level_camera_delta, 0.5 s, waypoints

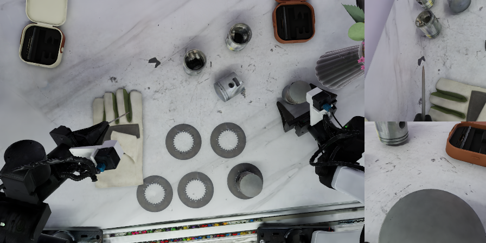R 320 843 105, -43 42 80, 88 0 48, 93. L -152 672 20, 56 55 62, 34 53 -78, 2. Camera 865, 2 100 5, 100 -2 0

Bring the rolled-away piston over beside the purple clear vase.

R496498500500485503501 L500500500500500500498
